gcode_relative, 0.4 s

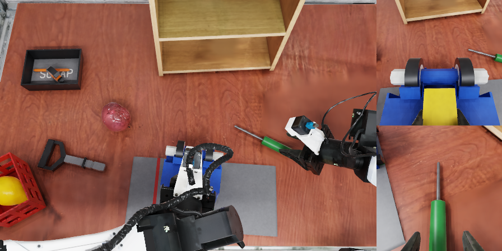R 298 -223 54, 40 68 -62, 87 -48 3, 45. L 197 13 146, 78 -11 -61, -14 -99 0, 30. Camera 22 22 855, 37 0 -93, 0 -100 0

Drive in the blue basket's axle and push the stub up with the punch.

T1 G91 G1 X-0.3 Y0.3 Z-0.5 A0.2 B0.3 C0.1 S46.3
T2 G91 G1 X0.0 Y0.2 Z0.0 A0.0 B0.0 C0.0 S0.0
